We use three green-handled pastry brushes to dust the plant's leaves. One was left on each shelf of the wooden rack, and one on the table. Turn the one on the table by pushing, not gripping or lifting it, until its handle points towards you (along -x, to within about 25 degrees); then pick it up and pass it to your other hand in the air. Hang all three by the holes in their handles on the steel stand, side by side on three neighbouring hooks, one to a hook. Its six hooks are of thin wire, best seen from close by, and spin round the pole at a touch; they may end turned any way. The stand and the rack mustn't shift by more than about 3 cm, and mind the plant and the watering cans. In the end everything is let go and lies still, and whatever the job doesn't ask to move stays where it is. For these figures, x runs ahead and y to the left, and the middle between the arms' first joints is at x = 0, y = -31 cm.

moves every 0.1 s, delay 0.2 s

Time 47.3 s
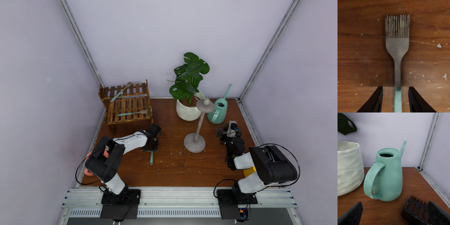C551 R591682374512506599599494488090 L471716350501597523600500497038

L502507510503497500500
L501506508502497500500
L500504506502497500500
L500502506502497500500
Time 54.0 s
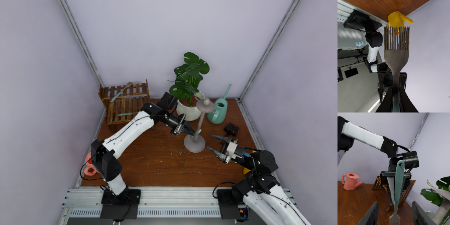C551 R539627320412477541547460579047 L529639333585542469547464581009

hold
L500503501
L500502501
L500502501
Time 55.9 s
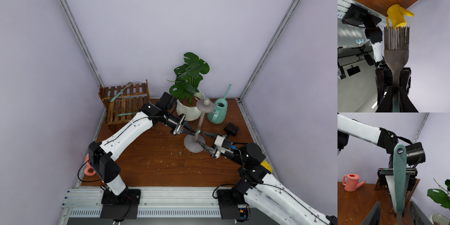C551 R529628325411480541545464581041 L529637331586539467547461579009

R494489506503501502500
R493490505503501502500
R494490505503501502500
R496490502503501502500
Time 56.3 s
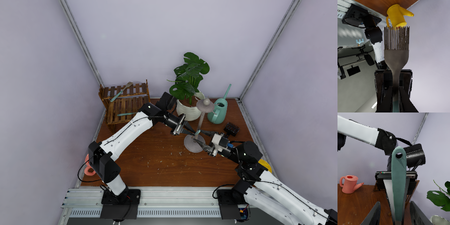C551 R527627327411479541546464581041 L529637331586539467547461579009

R499490502503501502500
R500491501503501502460
R501491500502500502460
R500493500502500502483
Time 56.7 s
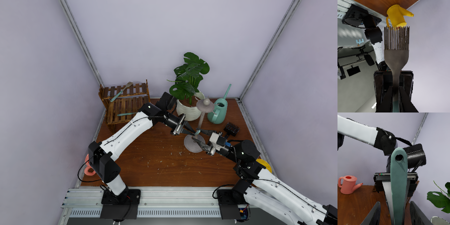C551 R526627327412479542547463580030 L529637331586539467547461579009

R499493499502499501489
R499493499502499501489
R499493499502499501489
R500494498
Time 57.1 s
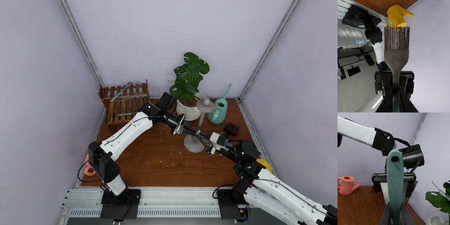C551 R526626328412478543548463580012 L529637331586539467547461579009

R500494498
R500494498
R500494498
R500494498
R501494499
R501494499
R501494498
R500494498 L501500500499500500530
R501494498 L501501499499500501530
R501496499 L501501499499500501522
R500508502
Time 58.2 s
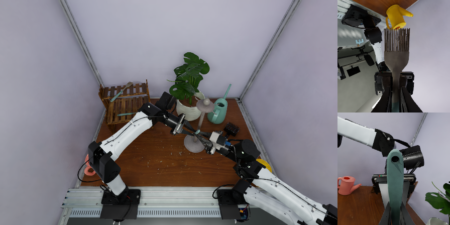C551 R526624328412477542548462579012 L529637332586539468547461579026

R499515504496501497490
R499515504496501497490
R499515504496501497490 L487494505
R498515504496501497490 L474489510
R499512503496501498490 L476488508
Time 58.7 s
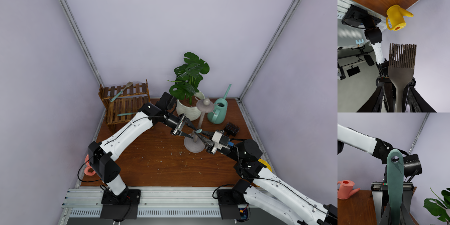C551 R526622327412474540548461579012 L529637331586539468547461579038

R512507506491505497490 L470493510506502501500
R526503510487509496490 L469501506511506503500
R538500512482512494490 L472509506516507506500
R544493512480514495490 L475517507520507508500
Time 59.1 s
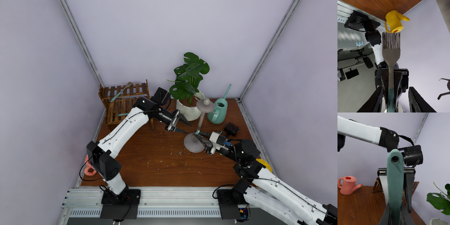C551 R526627328412481543547464581012 L522635336586542471547460579038

R541496509478512494490 L479524505522507510500
R539505508475510493490 L482525506524507510500
R537512509472509492490 L482525509525506510500
R537513507472509492490 L481526509526506511500
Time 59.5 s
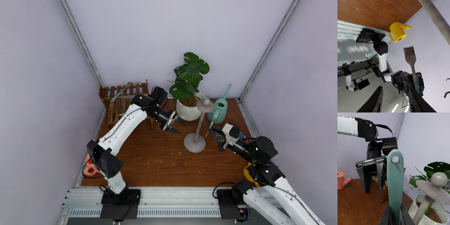C551 R542622333421491561561474575012 L517639338581553474554449567038

R534512504472507493490 L478521511527506510500
R534512502473507494490 L477515513530507509500
R533511501474506494490 L474510517531507508500
R532510500474506494490 L471510521530507509500
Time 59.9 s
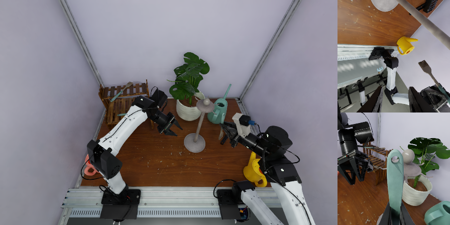C551 R557623339434513574573487567012 L512648340573566481564444553038

R511515498480502496490 L466507526530507509500
R490521496486499497490 L462505530530508510500
R484519493492497499490 L459500531527508510500
R492509496496500499490 L458496531525508510500
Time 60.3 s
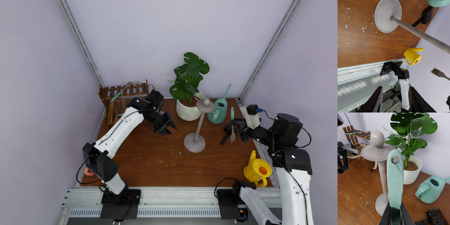C551 R567626343444535575580498560012 L505652346566575495572439534038

R502500500499503500490 L461493527522508509500
R502498500 L462490526521508508500
R501497499 L461491527519509509500
R500496499 L460492528518508509500
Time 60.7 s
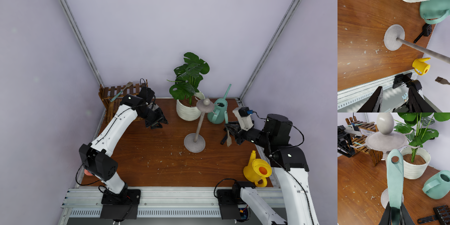C551 R564631341443540572578501562012 L494653356560580509578440518038

R499496499 L471494520513507507500
R499496499 L471497519512507508500
R499496499 L469497521513508509500
R500497499 L463495527515508509500
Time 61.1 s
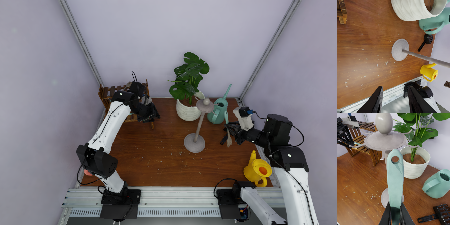C551 R564631341443540572579501562012 L483651364555581519582443505038

R500497499 L470495521512506507500
R499496499 L471495520512506508500
R499497499 L470495522513507508500
R499498499 L464493527515508509500
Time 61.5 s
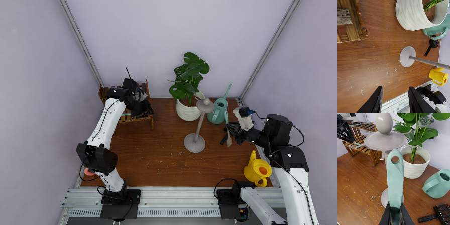C551 R564631341443540572579502562012 L474650371551582526586448496038

L470495522512506507500
L471494522513506508500
L471493524514507508500
L465491530517507509500
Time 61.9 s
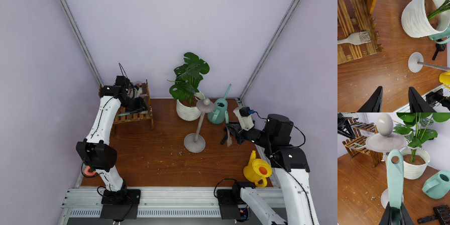C551 R564630341443540572579501562012 L465650377547582532588455487038

L470492526514505507500
L471493526515506507500
L470491528516507508500
L464489534519508509500
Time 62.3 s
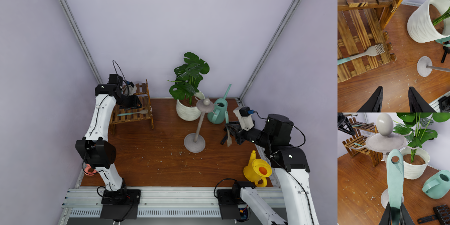C551 R564630341443540572579501562012 L457649384543581539590462480038

L471489527515506507500
L473489527516507507500
L473488528516508507500
L466487533519508508500
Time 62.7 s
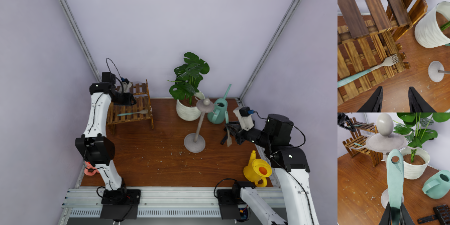C551 R564630341443540572579501562012 L447649391540579546592470473038

L472489527515506506500
L474489526515507506500
L477487526516508506500
L476486527517508506500
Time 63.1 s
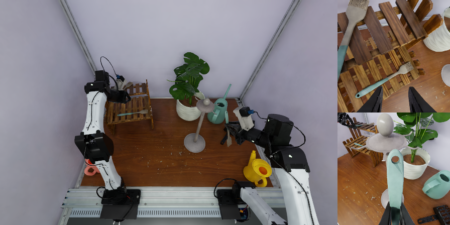C551 R564630341443540572579501562012 L438648398536576553592480467038

L475487524515507505500
L482488520513506504500
L487487518512506503500
L489488515511505503500
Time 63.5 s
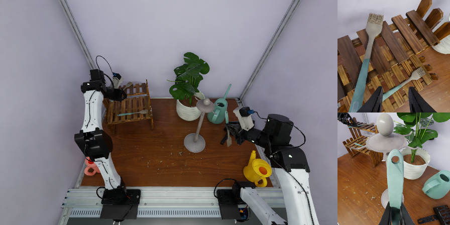C551 R564630341443540572579501562012 L431647404535573559591488461038

L488488514510505503500
L488489513509504503500
L488490512509504502500
L490491511508504502500
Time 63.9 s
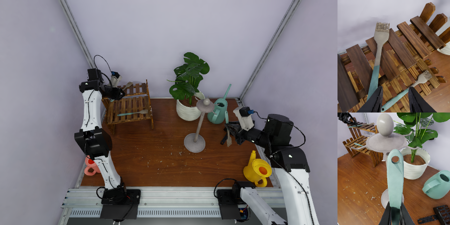C551 R564630341443540572579501562012 L428646407534570562591493458038

L490491511508504502500
L491491511508504502500
L493491509507503501500
L494491507506503501500
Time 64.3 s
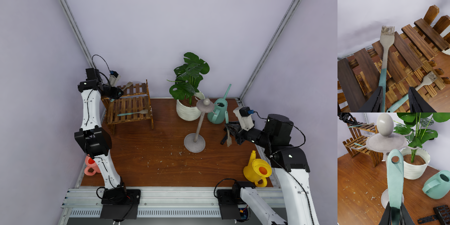C551 R564630341443540572579501562012 L426646409534569564590495457038

L495490506506503501500
L496491505506503500500
L496493504505502500500
L496493504505502500500
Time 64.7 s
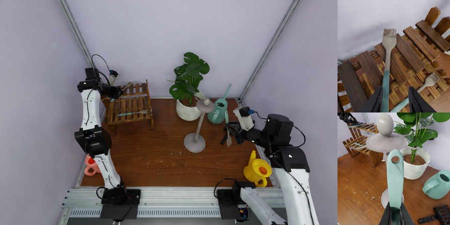C551 R564630341443540572579501562012 L425646410534568565590497456038

L497494503504502500500
L499496502
L500498501
hold
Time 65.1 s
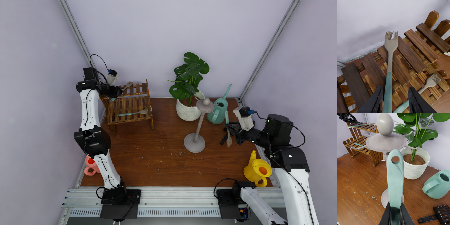C551 R564630341443540572579501562012 L424644411535566567589498455038

hold
hold
hold
R498501501
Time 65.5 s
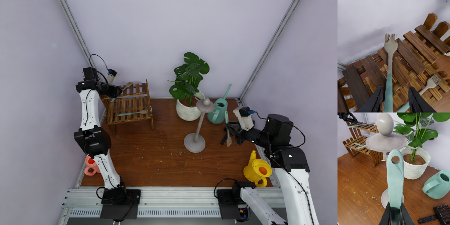C551 R564630341443540572579501562012 L424644412536565567589499454038

R495503501
R495504501
R495504502
R497503503
R497502504501503500490
R497502504501503500490
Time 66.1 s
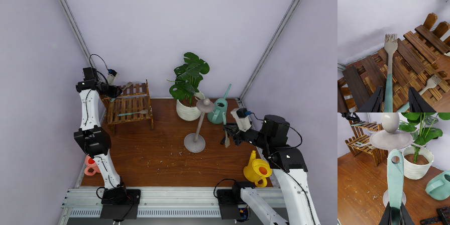C551 R561632341441540570577502564012 L424644412536565567589499454038

R497503505501504500490
R497502504501504500490
R498502505501504500490
R499501506501504500490
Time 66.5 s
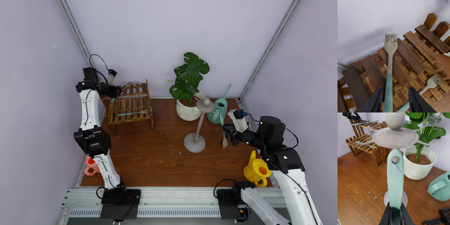C551 R559634341441540570577502564012 L424644412536565567589499454038

R500501506501504500490
R500501506501503500490
R501499505501503500490
R502498504501503500490
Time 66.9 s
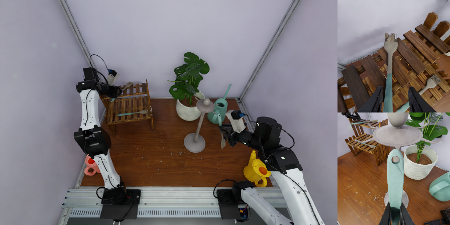C551 R557635341441540570577502564012 L424644412536565567589499454038

R502498503501503500490
R502498503
R501498503
R501498502
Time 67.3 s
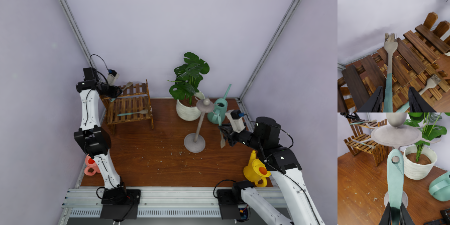C551 R557635342442540571578502563012 L424644412536565567589499454038

R501499502
hold
hold
hold
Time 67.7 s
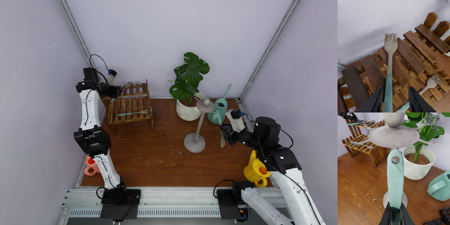C551 R558635342443540572579501561012 L424644412536565567589499454038

hold
R499500500
R498501500
R497502501
R497503502
R497504504
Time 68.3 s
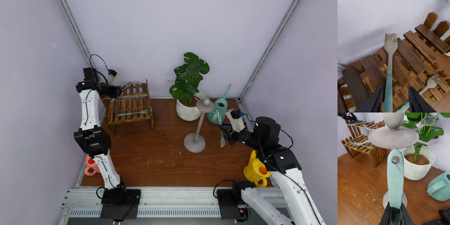C551 R557635342443539572579501561012 L424644412536565567589499454038

R498504504
R497504505
R497505505501500500490
R496505506
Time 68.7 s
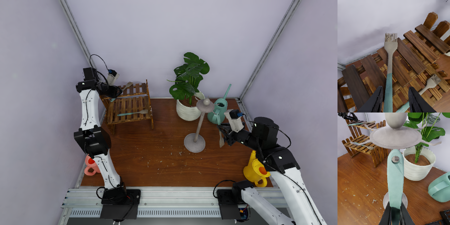C551 R556635343443539572579501562012 L424644412536565567589499454038

R496505506
R496503507504500502490
R495503509506500504490
R496502508506501504490
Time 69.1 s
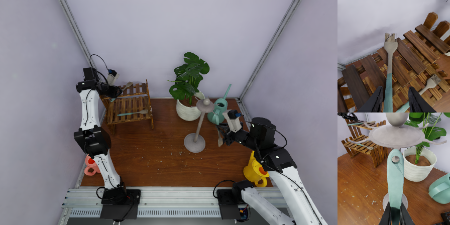C551 R555637344443538572578500562012 L424644412536565567589499454038

R495500508506500505490
R495501506506500506490
R496500506507500506490
R497500507506497506490
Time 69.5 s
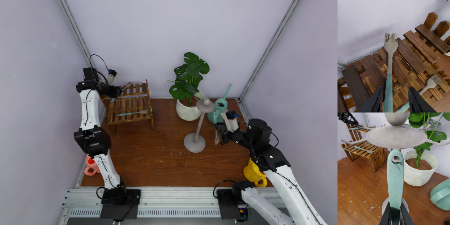C551 R554638347441532574578500562012 L424644412536565567589499454038

R498500508505493505490
R499499508504490504490
R499497507505487505490
R497497506506484505490
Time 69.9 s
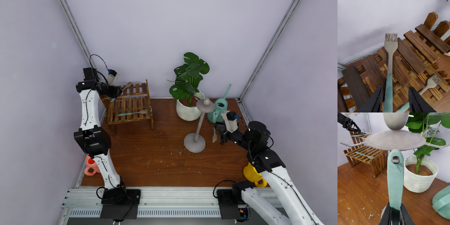C551 R553639349438524575577501564012 L424644412536565567589499454038

R496498503506485504490
R496496502507484504490
R496497502507483504490
R497499501505486503490
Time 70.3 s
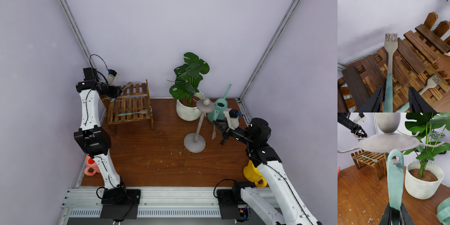C551 R554639352430518569570503571012 L424644412536565567589499454038

R497498501505485504490
R497498501505483505490
R498499501504486504490
R498499501504486504490
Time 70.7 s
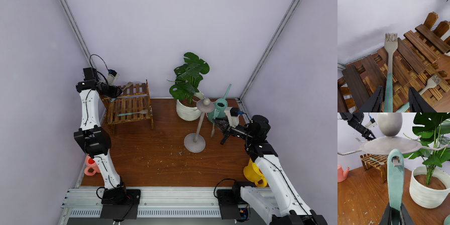C551 R554639355421512560561502580012 L424644412536565567589499454038

R498498500505485505490
R499499500503488504490
R500500498501491503490
R500498496501495502490
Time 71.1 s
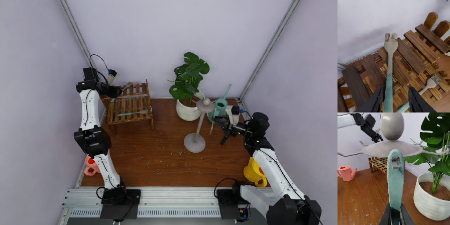C551 R553639356413506550550501587012 L424644412536565567589499454038

R501499497500497501490
R501501498
R502501499
hold
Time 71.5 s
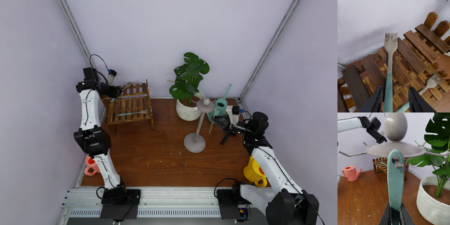C551 R552638356411504546546501589012 L424644411536565567589499454038

hold
hold
hold
hold
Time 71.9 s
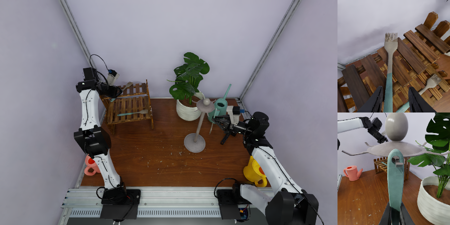C551 R553638356411503544545501590012 L424644411536565567589499454038

R500501501500500500527 L502505513
R500501501500500500527 L505511525
R510500496500502500521 L506515531
R520500491500504500500 L506523531499501500500
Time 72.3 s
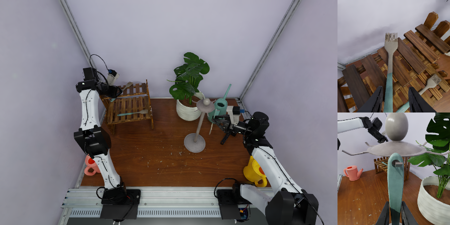C551 R553638356410503544544501590027 L424644412535565568589499454038

R526500486500505500500 L508524523
R522502482499504500500 L507517518
R516504483 L505510515
R512507486497501500500 L505509515
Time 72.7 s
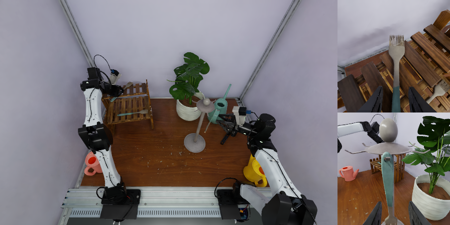C551 R560637354413503550550499587038 L424649418535566566589498454038

R508508490497500501500 L505510514
R506507490 L505511512
R505506491498500500500 L505512511
R506504491 L505513511
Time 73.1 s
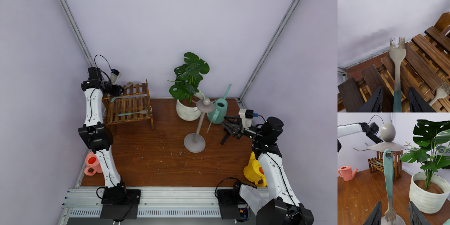C551 R565637351415503552553500585038 L424648419535565568589500454038

R505504491 L505512510
R505503492499500500500 L505512510
R505502492 L504511509
R503501493 L502508506
